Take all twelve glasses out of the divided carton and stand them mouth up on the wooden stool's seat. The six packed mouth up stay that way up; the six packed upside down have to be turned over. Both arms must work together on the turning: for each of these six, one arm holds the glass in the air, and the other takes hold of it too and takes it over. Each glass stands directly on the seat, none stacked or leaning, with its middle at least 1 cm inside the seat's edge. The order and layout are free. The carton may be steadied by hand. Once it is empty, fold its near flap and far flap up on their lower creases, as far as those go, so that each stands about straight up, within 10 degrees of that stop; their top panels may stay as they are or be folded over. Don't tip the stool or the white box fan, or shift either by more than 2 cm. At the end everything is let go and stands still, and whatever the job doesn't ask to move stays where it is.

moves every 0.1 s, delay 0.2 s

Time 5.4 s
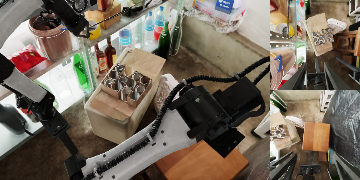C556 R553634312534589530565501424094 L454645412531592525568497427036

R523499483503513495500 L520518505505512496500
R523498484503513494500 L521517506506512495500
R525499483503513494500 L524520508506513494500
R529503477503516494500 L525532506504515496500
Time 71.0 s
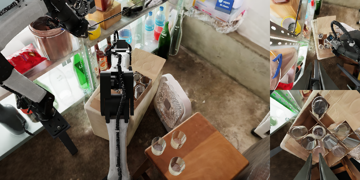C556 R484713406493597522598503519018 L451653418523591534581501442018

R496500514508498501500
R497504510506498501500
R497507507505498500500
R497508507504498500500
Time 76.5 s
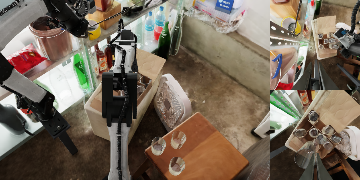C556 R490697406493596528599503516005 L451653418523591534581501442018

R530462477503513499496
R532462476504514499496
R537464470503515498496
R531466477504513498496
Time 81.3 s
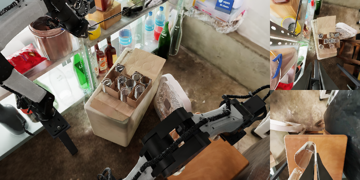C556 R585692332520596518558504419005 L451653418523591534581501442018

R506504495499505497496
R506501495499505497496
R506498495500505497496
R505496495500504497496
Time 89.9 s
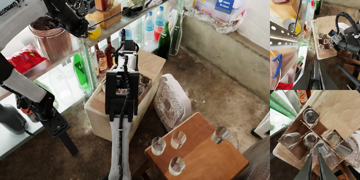C556 R490714413492595531598502520017 L451653418523591534581501442018

R496514498498498501500
R496512499
R496511499
R496512498498498500500
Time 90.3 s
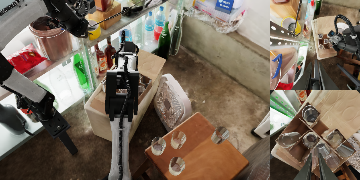C556 R490716412492595530598502520017 L451653418523591534581501442018

R496511497498498500500
R497508498
R497503499
R498500500
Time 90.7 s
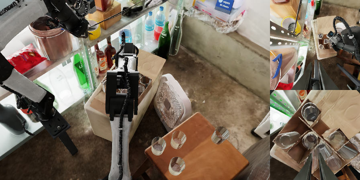C556 R490718412492595529598502521017 L451653418523591534581501442018

hold
hold
hold
hold
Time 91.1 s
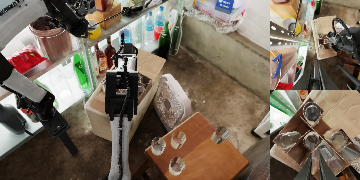C556 R489719412491595528597502522017 L451653418523591534581501442018

R500502500
R501504500
R501508500
R501511499
R500513499
R500513499
R501511500
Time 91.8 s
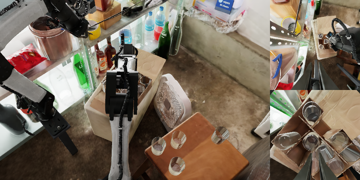C556 R489720412491595529597502522017 L451653418523591534581501442018

R501511500
R500509500
R501507500
R501504500
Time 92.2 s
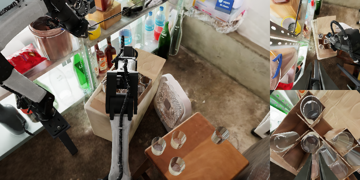C556 R489723412491595528597502522017 L451653418523591534581501442018

R500502500
hold
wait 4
R500501499499500500483
R501501499499500500483
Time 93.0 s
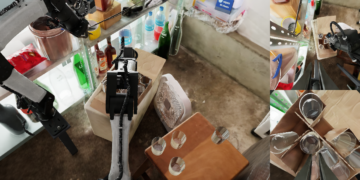C556 R489724412491595529597502522017 L451653418523591534581501442018

R500500499499500500495
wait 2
R500491501
R500481502
R500469502
R500458503
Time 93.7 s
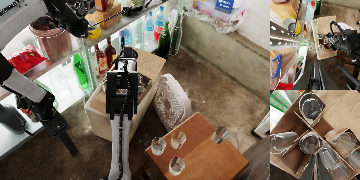C556 R489724412491596528597502522006 L451653418523591534581501442018

R501450503
R501443503
R502435501
R503426500504501500496
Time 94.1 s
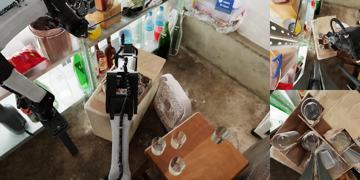C556 R489720412491596525597503522006 L451653418523591534581501442018

R503430500505501500496
R510426496506504500496 L504506503498497500539
R517423493506507500496 L508512505497494501539
R523421488506509500496 L511519508495491501520
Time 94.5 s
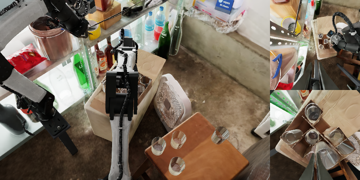C556 R489712411491597523597504522006 L451653418523591534581501442027

R521432491506508500496 L510517508496492501500
R518444495506507500496 L506512507498494501500
R523452489505510499496 L507515509498491501500
R529454481504513499496 L512522511496489502500
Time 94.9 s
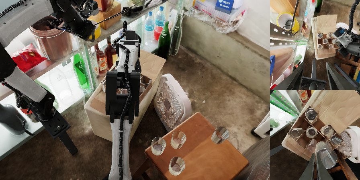C556 R493701409492597524598504519006 L454656419521593531584498446056

R538449475505517499496 L516530514494486503500
R535449480506515499496 L512526512495488502500
R538452481506516498496 L512525512496487502500
R538459478505516497496 L513524513496485502500
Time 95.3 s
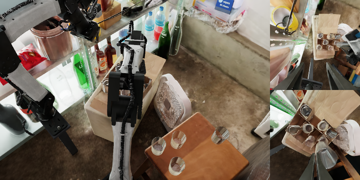C556 R499697404493597524599505511006 L457662421517595527589497454056

R541465472504518497496 L516530514494484502500
R536466478505516497496 L513525512495487502500
R538464481507516496496 L513521514497486501500
R540462482508517496496 L515518514498486501500
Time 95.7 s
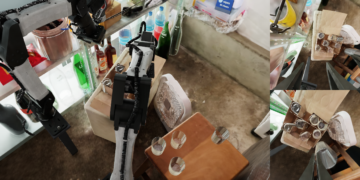C556 R508694396495597523600506498006 L460670423512597522594496465056

R543463477508518496496 L519522516496484502500
R538464484508516495496 L516518515497487502500
R539465484508516495496 L515518515497487501500
R539466483508516495496 L514519514497486501500
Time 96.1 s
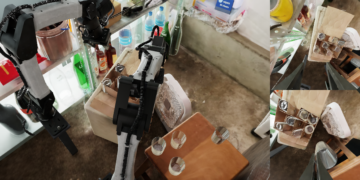C556 R518692389498598522599506485006 L464677426508598517597496477056

R543467476507518495496 L518523515496484502500
R537466481507516495496 L515520512497488502500
R539465481507516494496 L515522511496487502500
R538466480507516494496 L515522511495486502500
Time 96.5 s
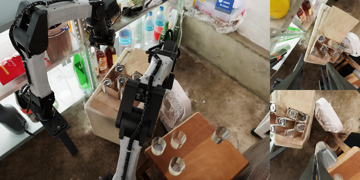C556 R528691383501598522596505473006 L469684429505599513599497490056

R542467475506518494496 L518526513494485502500
R536468479506516494496 L514523508495488502500
R538468478506516493496 L513528505494488502500
R538469476506516494496 L515531505493487502500
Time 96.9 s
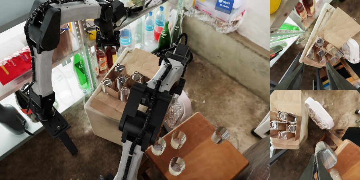C556 R537689377504597522592505461006 L473691433502600510600498503056

R542469472506518494496 L519537509492486501500
R537469477506516493496 L515532505493489501500
R537470476505516493496 L511535501494491501500
R536471476505516493496 L509537500496493501500
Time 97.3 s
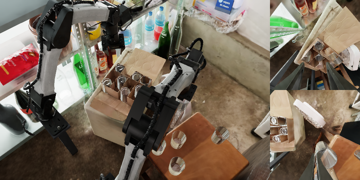C556 R548688370507597521586505449006 L477700436499600505599501515056

R540471473505518493496 L510544501496493500500
R543477471504519493496 L508550499496495501500
R542481471504518493496 L505550496496497501500
R530482480504513493496 L502539494496499501500
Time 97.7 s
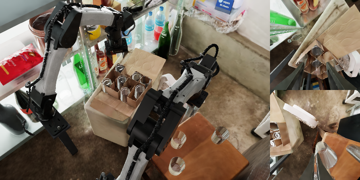C556 R557688363510597520579504438006 L479709438499600503598501522056

R520490488504509493496 L500527492497499501500
R513496493504507493496 L500517493497500501500
R512499495504506493496 L499513492497500502500
R512494497504506493496 L498512491496500502500
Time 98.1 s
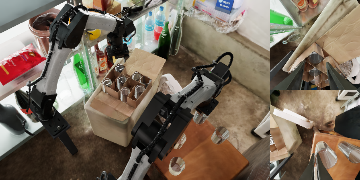C556 R564690357513597519572504431006 L480717439499600502597500523056

R513491499504505492496 L498512490496500502500
R513490499504505493496 L497512490496500503500
R512493498503505493496 L497512490496500503500
R511493497503505494496 L497510492496500502500
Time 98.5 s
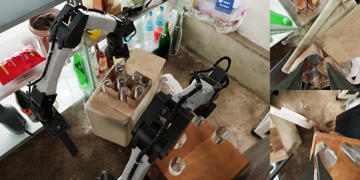C556 R564694357513597520572504430006 L480718439500600503597499523056

R511495497502505494496 L497506494497499502500
R511496497502505494496 L497501497
R511497497502505494496 L498499499
R511497497502505494496 L498499499
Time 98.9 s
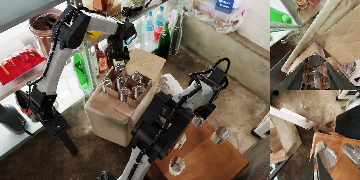C556 R564695357514597520572504430006 L480721437498600500597501523056

R511497497502505495496 L498499499
R511497497502505495496 L498499499
R511497497502505495496 L498499499
R511497497502505495496
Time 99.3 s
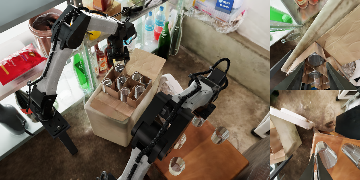C556 R564695357514597521572504430006 L480721437498600500597502524056

R511497497502505495496
R511497497502505495496
R511497497502505495496 L500499502
R511497497502505495496 L501499502
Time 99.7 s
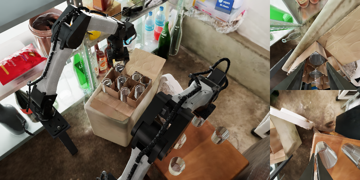C556 R564695357514597521572504430006 L480721436497600499597503524056

R511497497502505495496 L501499502
R511497497502505495496 L501499502
R511497497502505495496 L501499502
R511497497502505495496 L501499502
R511499497502505495496 L502500500
R511501497502505495496 L502501499501501499500
R511503497502505495496 L503502497
R511505497501505495496 L504503496500502499500
R511505497501505495496 L504507496
R511504497501505495496 L503510497
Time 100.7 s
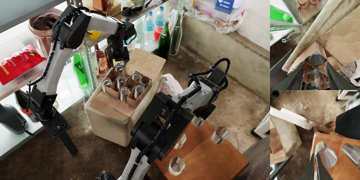C556 R564695357515597521572504430006 L480721436497600499597503524056

R511504497501505495496 L503513497
R511504497501505495496 L503514498
R511504497501505495496 L503515498
R511504497501505495496 L503515498
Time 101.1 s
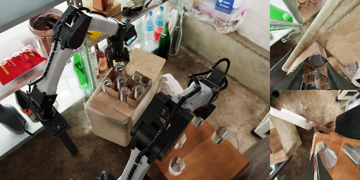C556 R564695357515597521571504430006 L480722436497600498597504523056

R511504497501504495496 L503514498
R511504497501504495496 L503511498
R511504497501504495496 L501510498
R511504497501504496496 L501509498
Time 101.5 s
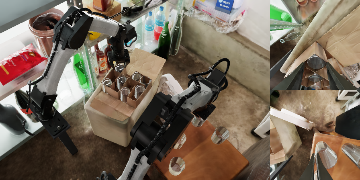C556 R564695357515597521571504430006 L480724436497600498597503523056

R511504497501504496496 L500508498
R511504497501504496496 L500508498
R511504497501504496496 L500506499
R511504497501504496496 L499504500
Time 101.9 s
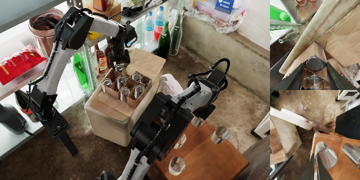C556 R564695357515596521571504430006 L481725435498600498597502523056

R511504497501504496496 L499502501
R511504497501504496496
R511504497501504496496 L498500501
R511504497501504496496
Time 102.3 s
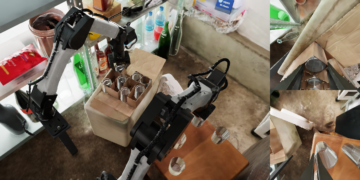C556 R564695357515596521571504430006 L481726435499600498597501523056

R511504497501504496496 L498500501
R511504497501504496496
R511504497501504496496
R511504497501504496514 L499499501501500501460
R511504497501504496514 L499499501501500501460
R511504497500504496511 L500499500500500501460
R510499496500504496500 L499499501501500501460
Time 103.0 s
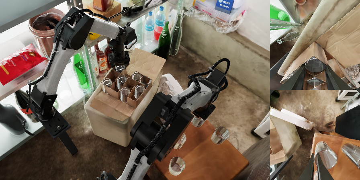C556 R564696357515596522571504430012 L481727435499600499597502522046

R509496496500504496500 L499499501500500501460
R506496496500504497500
R502484497 L500491502
R501471498 L501483502
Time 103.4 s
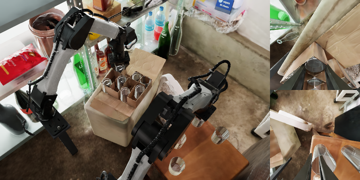C556 R566697357518596522570503429018 L481727435499600499597502522046

R498456500502501501500 L501471503
R496441502504500503500 L502459503
R489443505509499508540 L502450502
R480450505512498513540 L502443501
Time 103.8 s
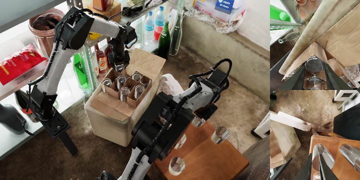C556 R567694357519596520569502427018 L481725435497600498597503522046

R472463506514497517538 L502434499502500497490
R469470508515497518519 L502426499503501495490
R473473509514497515509 L503433499503501495490
R474471510515497514500 L508435492502503489490
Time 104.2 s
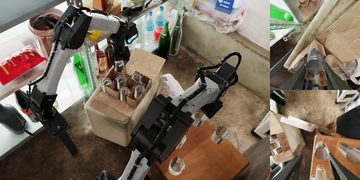C556 R566685358511595528567514427070 L481717435496600497597505522046

R474470511515497514500 L512439485501505483490
R475472509514497513500 L514445483500506482490
R473473510515497514500 L518448476499507476490
R470474510517496516500 L524453473498509472490
